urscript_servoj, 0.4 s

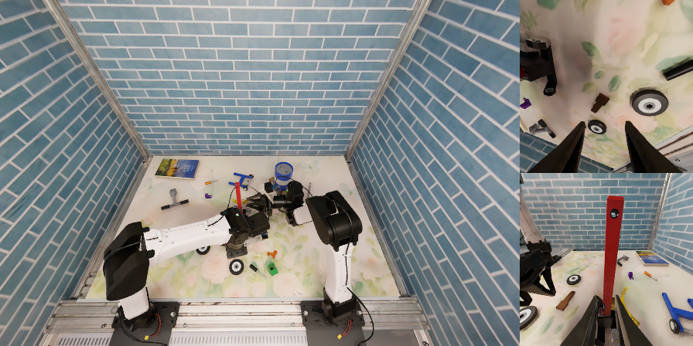R joints 17 122 52 67 -73 -3, 356 -27 127, -1 100 -1, 100 1 0, 24. L joints -60 109 82 -66 -15 15, 206 30 75, 20 16 -97, -94 -23 -24, 52. Camera -53 -58 801, 64 -1 -77, -1 -100 1
servoj([0.2989, 2.1208, 0.9068, 1.1623, -1.2826, -0.0537]) # right
rq_move(189) # right
servoj([-1.0512, 1.9036, 1.4385, -1.1535, -0.2566, 0.2555]) # left
rq_move(109) # left

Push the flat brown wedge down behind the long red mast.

rq_move(190) # right
servoj([-0.9861, 1.9939, 1.5041, -1.2255, -0.2118, 0.6756]) # left
rq_move(123) # left
